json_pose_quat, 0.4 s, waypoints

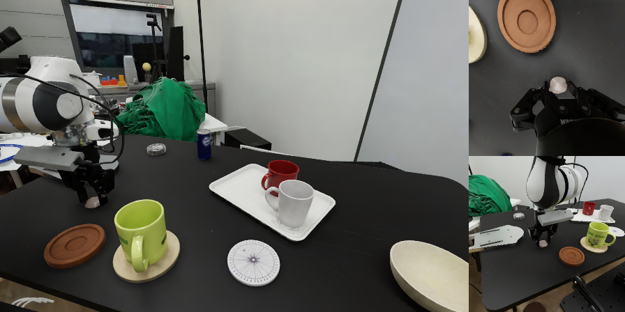R 443 191 16, -2 0 -100, 0 100 0, 57. Camera 33 -261 392, 89 17 -43, 20 -98 3
{"arm": {"position": [0.443, 0.191, 0.016], "rotation": [0.010, 0.001, -1.000, 0.000], "gripper": 0.057}}

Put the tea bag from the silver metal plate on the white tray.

{"arm": {"position": [0.445, 0.194, 0.010], "rotation": [0.002, -0.007, -1.000, 0.002]}}
